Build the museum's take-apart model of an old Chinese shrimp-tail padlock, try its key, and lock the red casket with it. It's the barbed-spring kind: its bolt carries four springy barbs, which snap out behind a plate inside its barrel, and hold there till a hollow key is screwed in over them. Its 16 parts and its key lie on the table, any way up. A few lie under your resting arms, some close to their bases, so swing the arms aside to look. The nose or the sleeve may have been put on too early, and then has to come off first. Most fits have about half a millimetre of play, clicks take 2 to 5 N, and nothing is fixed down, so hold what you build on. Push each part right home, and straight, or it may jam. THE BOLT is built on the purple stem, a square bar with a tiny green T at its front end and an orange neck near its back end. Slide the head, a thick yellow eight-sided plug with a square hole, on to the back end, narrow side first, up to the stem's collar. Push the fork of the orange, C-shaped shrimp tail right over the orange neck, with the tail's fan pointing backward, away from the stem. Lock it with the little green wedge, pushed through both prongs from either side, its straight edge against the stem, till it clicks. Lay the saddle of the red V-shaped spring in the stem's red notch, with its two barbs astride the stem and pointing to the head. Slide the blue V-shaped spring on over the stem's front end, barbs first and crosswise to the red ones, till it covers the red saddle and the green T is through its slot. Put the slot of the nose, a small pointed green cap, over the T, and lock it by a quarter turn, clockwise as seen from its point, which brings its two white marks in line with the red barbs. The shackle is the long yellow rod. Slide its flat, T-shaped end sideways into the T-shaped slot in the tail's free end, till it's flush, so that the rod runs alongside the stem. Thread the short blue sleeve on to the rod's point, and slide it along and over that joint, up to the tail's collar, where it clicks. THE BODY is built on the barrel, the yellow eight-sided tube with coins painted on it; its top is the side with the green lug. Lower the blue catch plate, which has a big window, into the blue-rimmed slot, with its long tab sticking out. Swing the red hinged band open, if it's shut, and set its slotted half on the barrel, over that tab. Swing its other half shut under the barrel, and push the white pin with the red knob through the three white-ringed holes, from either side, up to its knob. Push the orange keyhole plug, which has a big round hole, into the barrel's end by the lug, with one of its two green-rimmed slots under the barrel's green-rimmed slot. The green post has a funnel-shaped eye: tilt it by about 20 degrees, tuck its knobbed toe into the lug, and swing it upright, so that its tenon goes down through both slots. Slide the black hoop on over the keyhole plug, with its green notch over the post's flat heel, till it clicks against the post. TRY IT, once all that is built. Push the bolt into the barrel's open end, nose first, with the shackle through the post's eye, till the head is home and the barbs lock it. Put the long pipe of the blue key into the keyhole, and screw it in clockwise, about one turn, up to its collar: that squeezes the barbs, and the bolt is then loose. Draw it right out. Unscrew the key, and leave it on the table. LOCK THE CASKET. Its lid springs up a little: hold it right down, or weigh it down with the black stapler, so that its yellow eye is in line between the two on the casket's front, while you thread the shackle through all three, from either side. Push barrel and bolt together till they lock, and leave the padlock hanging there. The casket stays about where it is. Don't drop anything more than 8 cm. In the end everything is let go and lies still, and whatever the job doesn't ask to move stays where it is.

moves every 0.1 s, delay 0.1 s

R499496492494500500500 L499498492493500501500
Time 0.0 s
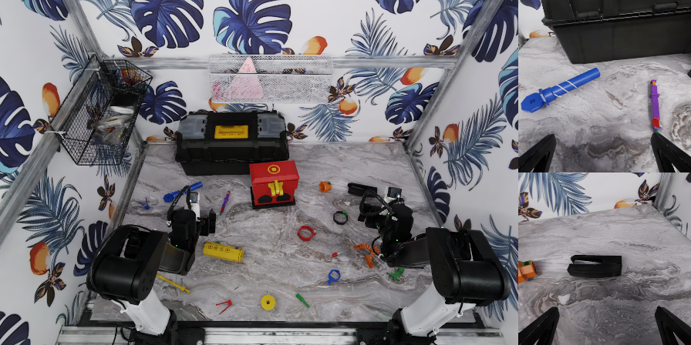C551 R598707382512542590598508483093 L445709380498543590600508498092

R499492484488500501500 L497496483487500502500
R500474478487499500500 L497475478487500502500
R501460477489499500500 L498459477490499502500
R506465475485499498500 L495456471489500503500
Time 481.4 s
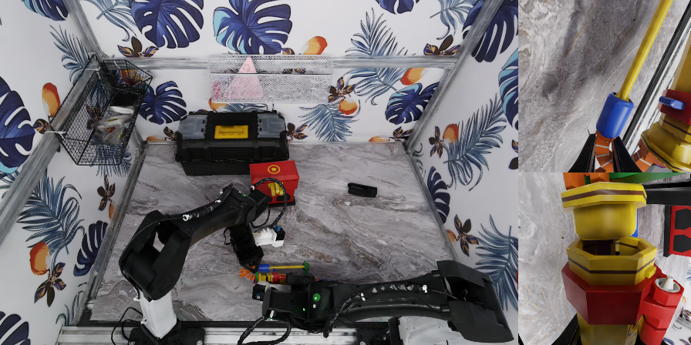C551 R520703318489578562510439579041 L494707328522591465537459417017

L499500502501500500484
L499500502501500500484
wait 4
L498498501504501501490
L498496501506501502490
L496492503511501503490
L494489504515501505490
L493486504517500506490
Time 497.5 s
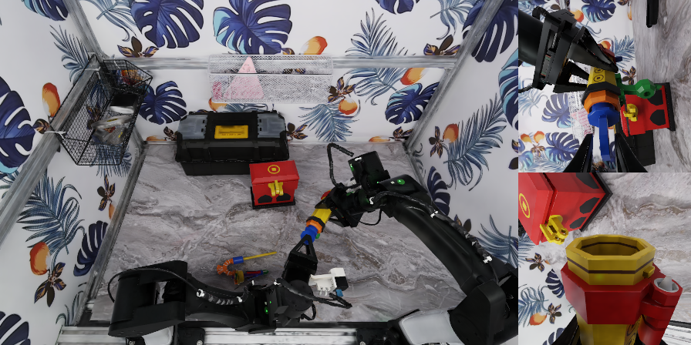C551 R542674355448581527565558450041 L528669334533504594489599499023

L506499511
L506499510
L506499510
L506497508
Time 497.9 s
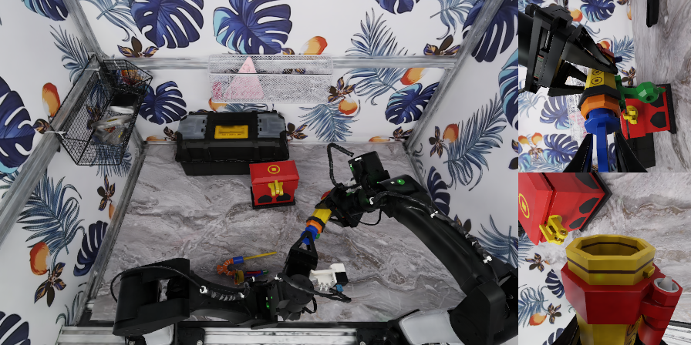C551 R542674355448581527565558450041 L529670337533505594489599499023

L506496506
L505496503
L504497502
L503498502
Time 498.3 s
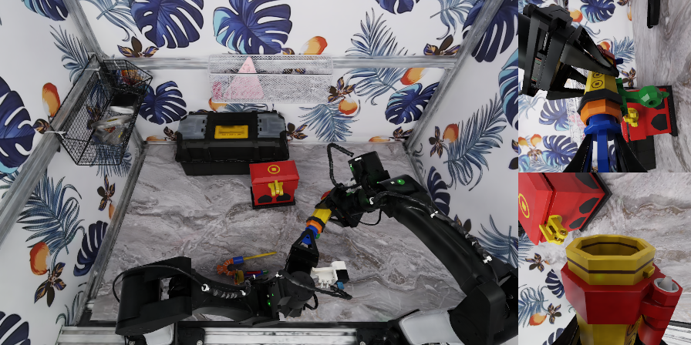C551 R542674355448581527565558450041 L530670338533505594490599499023

L503497502
L502498502
L501497502
L500498501
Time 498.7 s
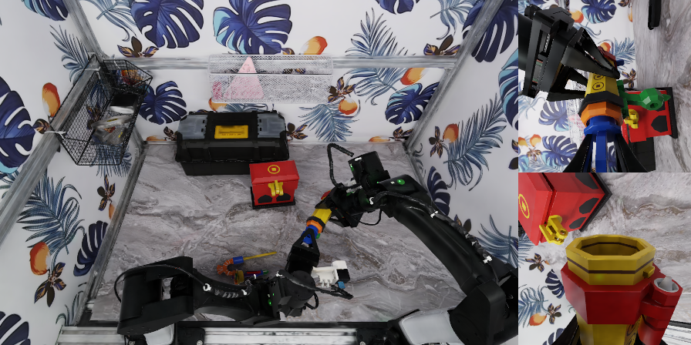C551 R542674355448581527565557450041 L530670338534504594491600499023

hold
hold
hold
hold
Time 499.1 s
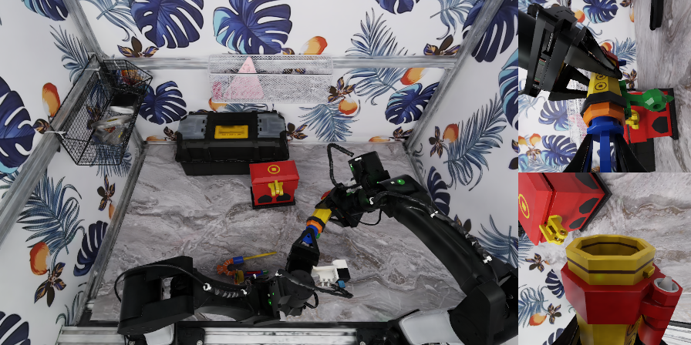C551 R542674355448581527565557450041 L531669339534504594492600499023

L499500497
L498500495
L498501495
L497500496
L497500497
L497501497
L497501497
L497501497
L497501497
L497501498
L497501499
L497500499
L497498500
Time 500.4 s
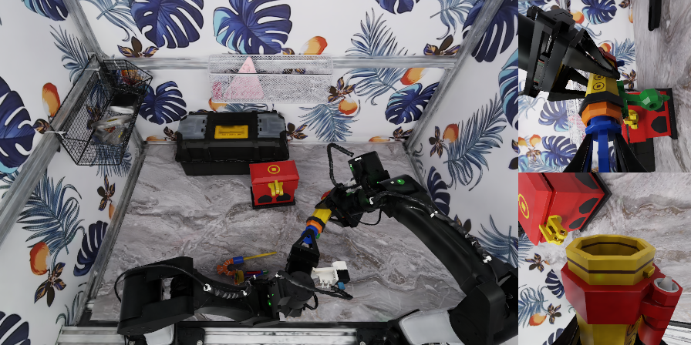C551 R542675355448581526565557450041 L530670338534504594491600499023

L498498500
L498497500
hold
hold
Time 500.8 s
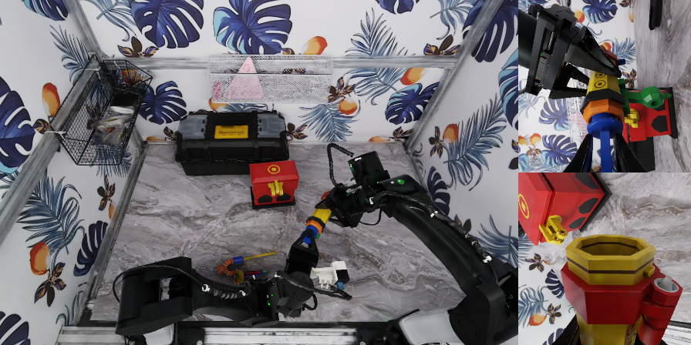C551 R542675355448581526565557450041 L530669338534504594492600499023

hold
hold
hold
L500501500500500501478
L500501500500500501478
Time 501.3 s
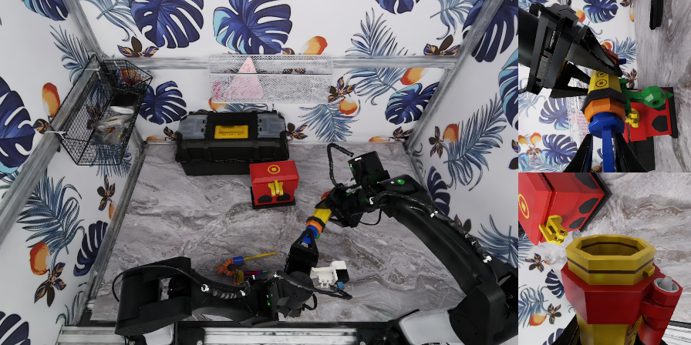C551 R542675355448581526565557450041 L530669338534504594492600499015

L500501500500500501493
L501500500500500500494
L501500500500500500494
L501500500500500500494
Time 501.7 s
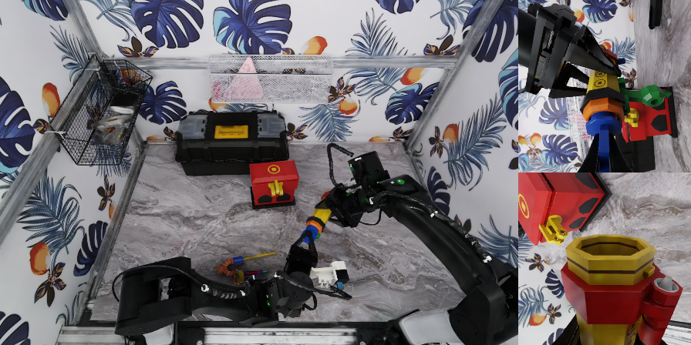C551 R542675355448581526565557450041 L530669338534504594491600499007

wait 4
R499500500502500503490 L500500499494499490494
R499500501504501505490 L499501498487498480494
R499498501506501508490 L499500498482497472494
R499491503508501510490 L499495499479496465494
R499487504510502511490 L499492500478495461494
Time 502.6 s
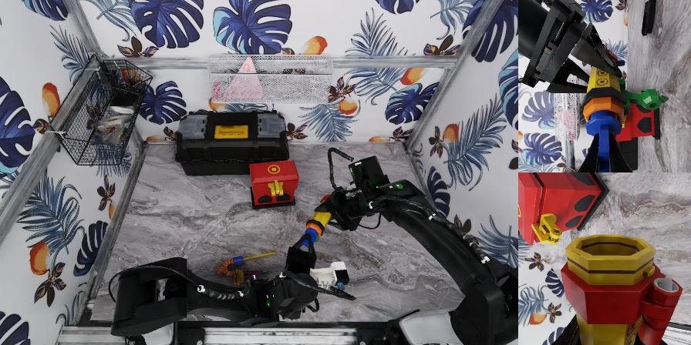C551 R542677355446580527563560450041 L529672337534510594504599488007

R498488504510502511490 L498493500477495460494
R497490504509501511490 L498495499476495460494
R497490504509501511490 L499495499476495460494
R497489505510501512490 L500494499476495460494
